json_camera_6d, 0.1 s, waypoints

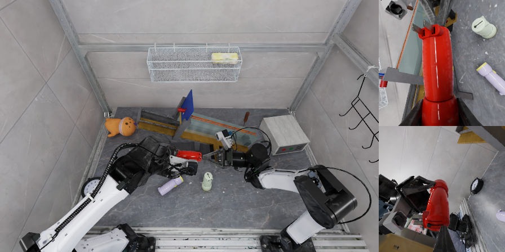R 61 119 732, -99 -7 -8, -10 31 94, 0. L -51 109 704, 38 -4 92, -13 99 10, 43. Camera 896, 0 -63 -77
{"right": {"position": [0.061, 0.119, 0.732], "rotation": [0.045, -0.946, 0.320, -0.099, 0.315, 0.944], "gripper": 0.000}, "left": {"position": [-0.051, 0.109, 0.704], "rotation": [0.915, 0.159, -0.370, -0.133, 0.987, 0.095], "gripper": 0.043}}

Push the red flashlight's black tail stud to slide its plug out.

{"right": {"position": [0.059, 0.117, 0.730], "rotation": [0.059, -0.954, 0.296, -0.096, 0.289, 0.952], "gripper": 0.000}, "left": {"position": [-0.051, 0.108, 0.703], "rotation": [0.917, 0.165, -0.364, -0.139, 0.986, 0.096], "gripper": 0.000}}
